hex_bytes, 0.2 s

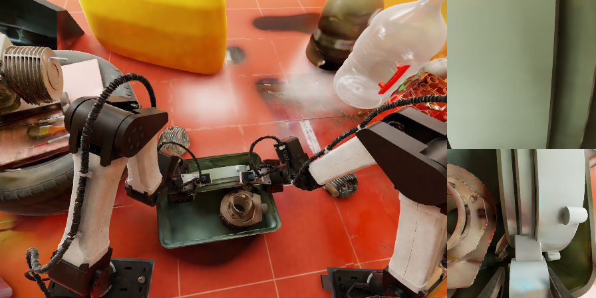R 152 682 260, -50 84 22, -10 -30 95, 43. L -65 724 256, 46 81 36, 19 31 -93, 79. Camera 797, 6 88 47, 100 -6 0

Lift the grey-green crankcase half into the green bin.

8177E27DB83680B8075CD8198277F27D58287FB1B9
